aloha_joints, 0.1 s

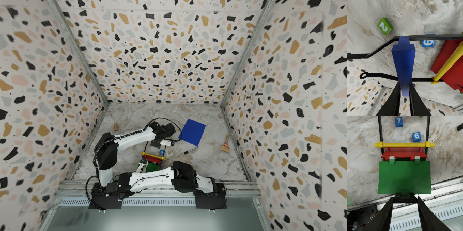R joints 94 126 108 -81 28 110, 53 95 91, 48 -11 -87, -23 -97 -1, 47. L joints -55 110 90 -67 -22 48, 272 39 110, 34 18 -92, -93 23 -30, 17. Camera -133 -52 872, 64 -3 -76, 0 -100 4
[-0.953, 1.920, 1.573, -1.168, -0.390, 0.846, 0.19, 1.643, 2.198, 1.892, -1.416, 0.494, 1.913, 0.51]

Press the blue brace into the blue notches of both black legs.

[-0.952, 1.929, 1.565, -1.148, -0.390, 0.846, 0.00, 1.637, 2.202, 1.894, -1.416, 0.493, 1.916, 0.03]
